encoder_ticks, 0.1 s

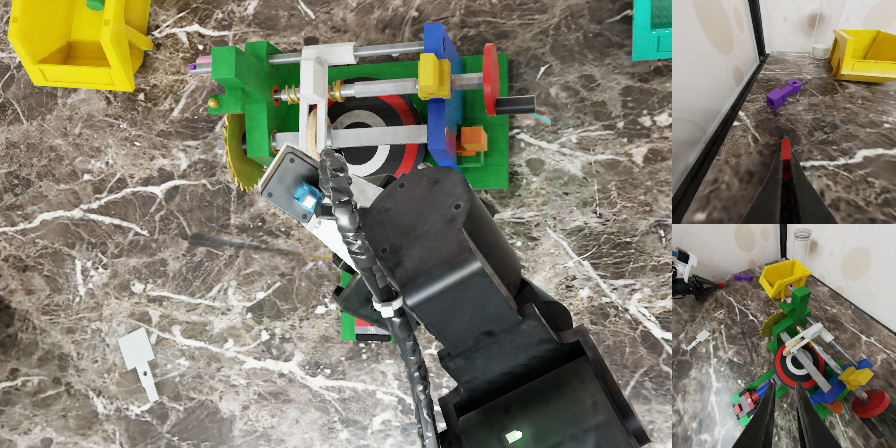R joints 30 89 62 -11 -21 -16, 351 -30 177, 46 68 -58, 83 -56 0, 22. L joints 41 113 19 67 35 16, 327 470 17, 93 6 -36, 6 -100 -1, 8. Camera 299 -189 692, 7 32 -95, 3 -95 -32
2391,3057,2754,1920,1812,1871,22,2518,3333,2261,2815,2452,2231,8

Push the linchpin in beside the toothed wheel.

2391,3057,2754,1920,1812,1871,22,2516,3331,2259,2813,2454,2234,0
